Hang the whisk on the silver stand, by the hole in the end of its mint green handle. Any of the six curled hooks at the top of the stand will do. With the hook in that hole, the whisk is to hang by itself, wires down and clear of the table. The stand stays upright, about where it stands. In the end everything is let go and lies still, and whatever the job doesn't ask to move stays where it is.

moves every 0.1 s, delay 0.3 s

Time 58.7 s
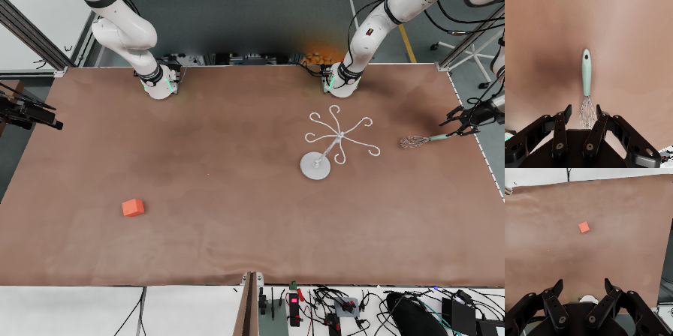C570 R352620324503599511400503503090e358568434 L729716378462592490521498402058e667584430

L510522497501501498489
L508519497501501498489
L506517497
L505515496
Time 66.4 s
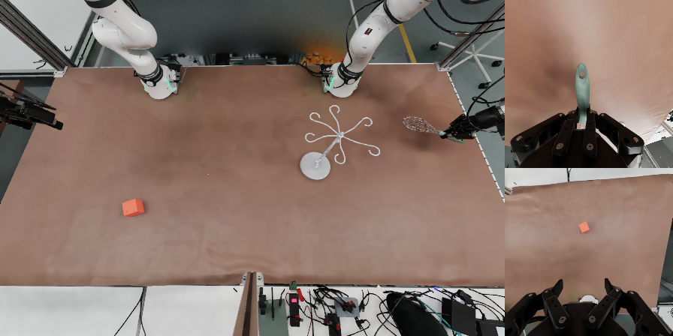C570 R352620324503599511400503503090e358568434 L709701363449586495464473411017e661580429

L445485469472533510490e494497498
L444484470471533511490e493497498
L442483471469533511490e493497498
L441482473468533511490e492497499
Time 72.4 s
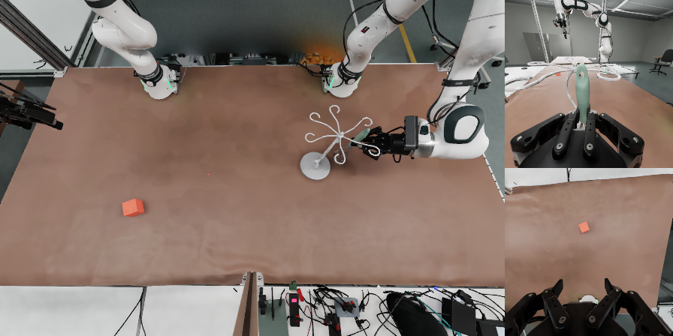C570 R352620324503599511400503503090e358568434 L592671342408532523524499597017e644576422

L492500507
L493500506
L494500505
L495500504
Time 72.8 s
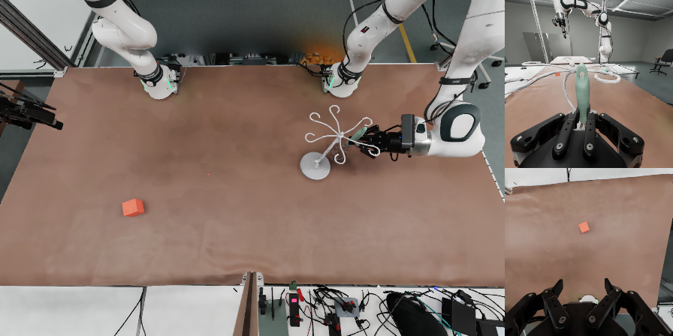C570 R352620324503599511400503503090e358568434 L590671344408532523524499597017e643576423

L496500503
L496499503
L497499503
L499499502
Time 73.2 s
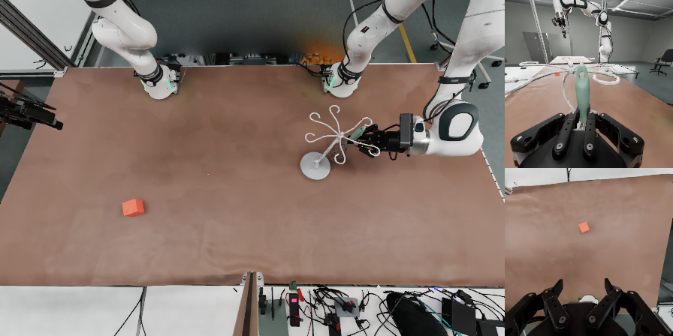C570 R352620324503599511400503503090e358568434 L590671345408532523524499597017e642575423

hold
hold
L502501500
hold
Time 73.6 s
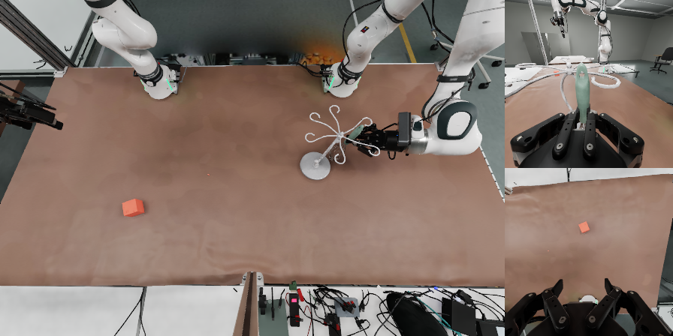C570 R352620324503599511400503503090e358568434 L588671345409533523524500597017e641574424

hold
hold
hold
hold
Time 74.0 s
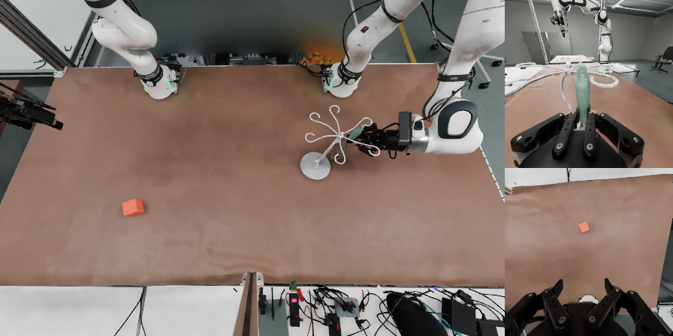C570 R352620324503599511400503503090e358568434 L589671345408534522524500597017e640574424

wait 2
L501500501
L502500502
L503500503
L503500504
L504499506
L504499506
L504498507
L504498508
L505497509
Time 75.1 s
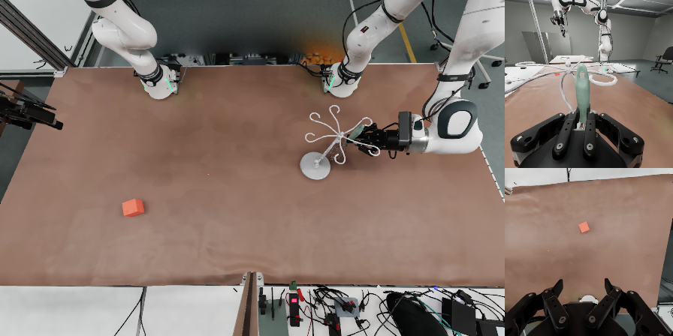C570 R352620324503599511400503503090e358568434 L589672346408533522523500597017e640574424

L505496509
L505496508
L504496507
L503496507
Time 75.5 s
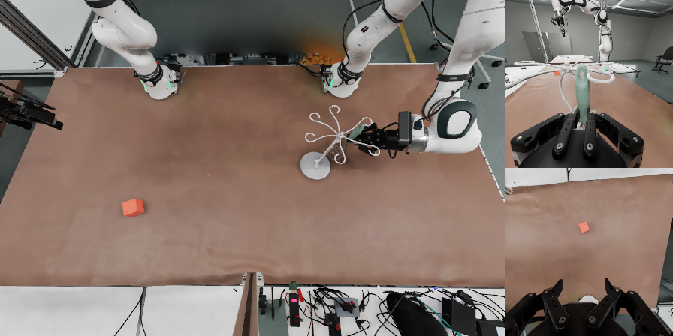C570 R352620324503599511400503503090e358568434 L590672347408533522523500597017e640574425

L503496507
L503496507
L503496506
L503497504
L502499503
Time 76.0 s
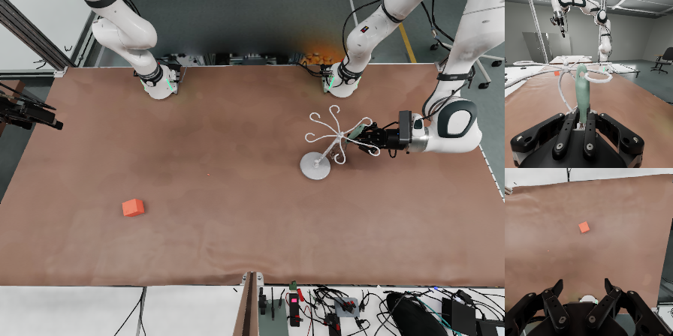C570 R352620324503599511400503503090e358568434 L590672347408533522523500597017e640574425

hold
hold
hold
hold
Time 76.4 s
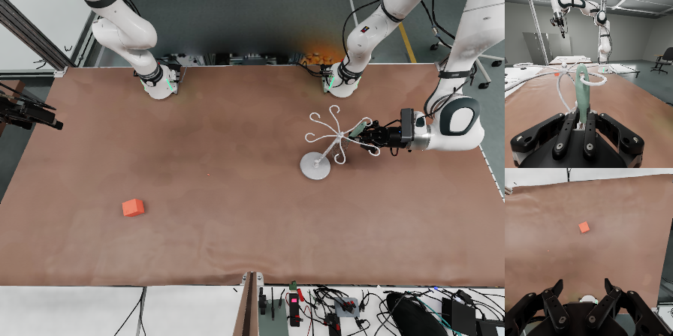C570 R352620324503599511400503503090e358568434 L591671348408533522523500597017e640573426

hold
hold
L501502499
L501502499
L501502499
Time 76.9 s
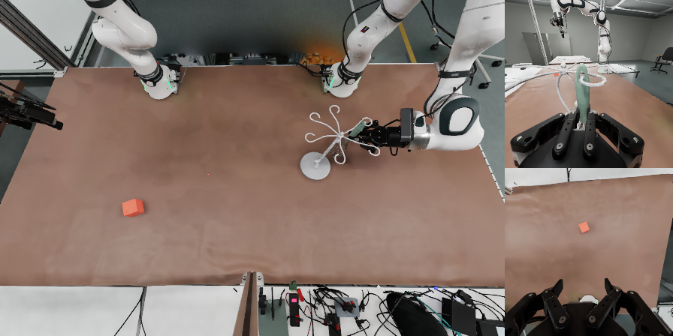C570 R352620324503599511400503503090e358568434 L591671349408533522524500597017e640573426

L500502499
L500503499
L500502498
L501502498
L502502497
L502502497
L502502497
L502502497
L502501497
L503501497
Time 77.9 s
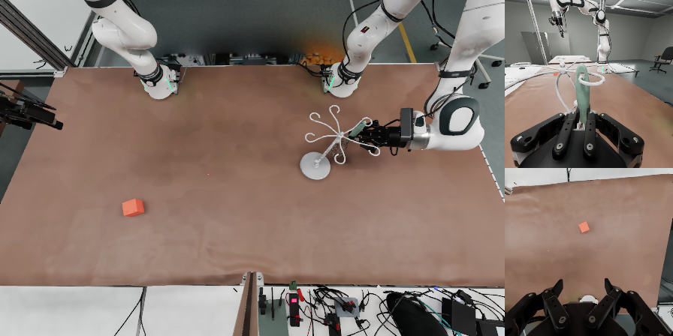C570 R352620324503599511400503503090e358568434 L591671349409533522524500597017e640573426

L503501497
L503501497
L503500498
L503500498
L503500498
L503499499
L502499499
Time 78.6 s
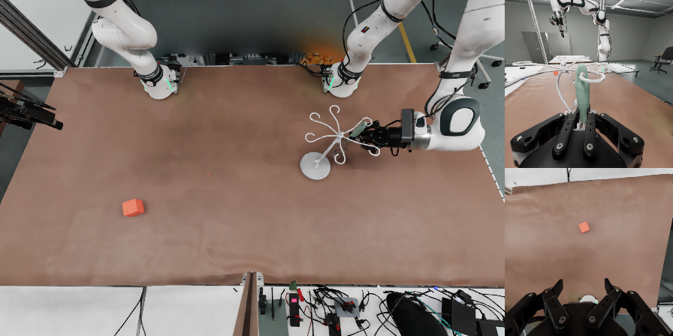C570 R352620324503599511400503503090e358568434 L592672349408533522524500597017e640574426

L502499499
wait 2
L502499499
L502498499
L503498499
L504498500
L504498500
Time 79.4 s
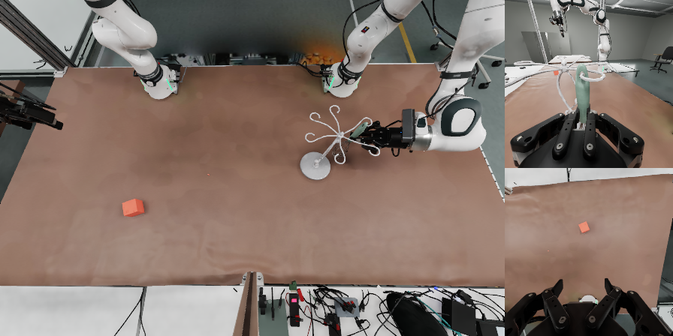C570 R352620324503599511400503503090e358568434 L593672348409534522524500597017e641574426

L504498501
L504498501
L504498502
L504498502
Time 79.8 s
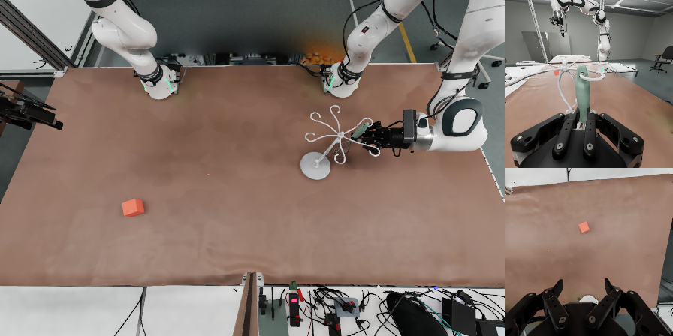C570 R352620324503599511400503503090e358568434 L594672348409534522524500597017e641574425

L504498502
L504498502
L504498502
L504498502
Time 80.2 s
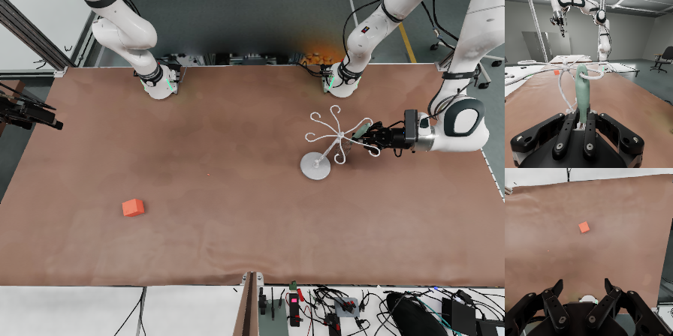C570 R352620324503599511400503503090e358568434 L595672348408534522523500597017e642574425

L504498503
L503498503
L501498503
L500499503
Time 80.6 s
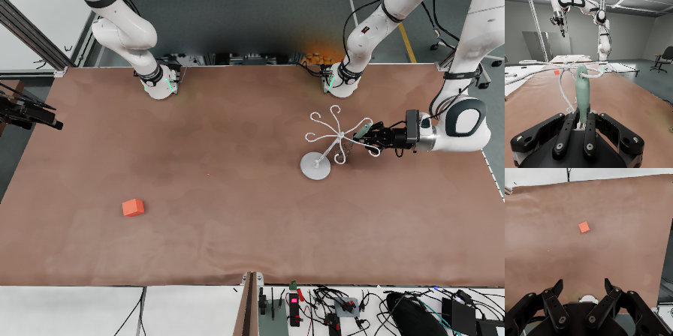C570 R352620324503599511400503503090e358568434 L596672347408534522523500597017e642574425

L500499503
L500499502
hold
hold
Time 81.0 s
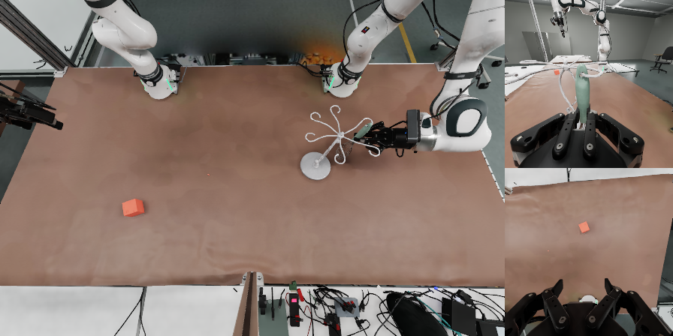C570 R352620324503599511400503503090e358568434 L596671348408533522524500597017e642574425

hold
hold
L500500500500500500539
L500500500500500500539
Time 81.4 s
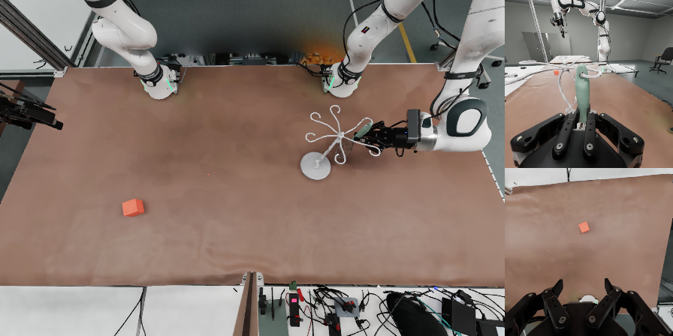C570 R352620324503599511400503503090e358568434 L597671348408533522524500597017e642574425

L500500500500500500539
L500500500500500500529
L500500500500500500515
hold
